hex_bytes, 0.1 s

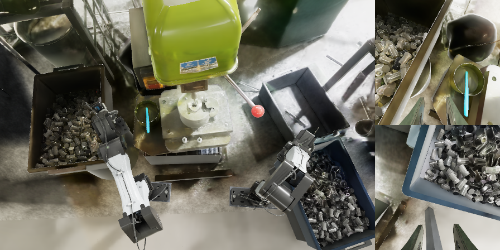R 414 1183 224, 25 97 -2, 61 -18 -77, 39. L -319 995 356, -25 73 64, 87 -12 47, 29. Camera 1183, -3 95 32, 100 3 0

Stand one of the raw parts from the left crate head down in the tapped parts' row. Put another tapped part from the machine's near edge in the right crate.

77D6EC7678A388C7438FF81C69080F890705798A9E
